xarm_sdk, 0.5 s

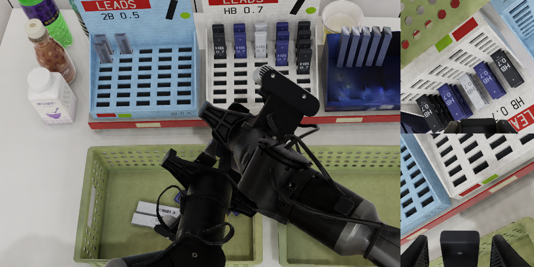R 341 40 220, 65 21 -73, -29 -82 -49, 34. L 315 76 176, 89 -2 -46, 28 82 50, 19. Camera -3 -3 879, 44 14 -89, 10 -99 -10
right.set_servo_cartesian([340.8, 39.6, 220.2, -146.2, -28.5, -36.8])
right.set_gripper_position(294)
left.set_servo_cartesian([315.4, 75.6, 176.3, 133.0, 47.3, 123.1])
left.set_gripper_position(164)

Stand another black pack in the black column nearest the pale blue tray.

right.set_servo_cartesian([339.2, 39.1, 216.9, -146.7, -28.0, -36.7])
right.set_gripper_position(300)
left.set_servo_cartesian([315.1, 75.9, 175.6, 133.3, 47.3, 123.5])
left.set_gripper_position(62)
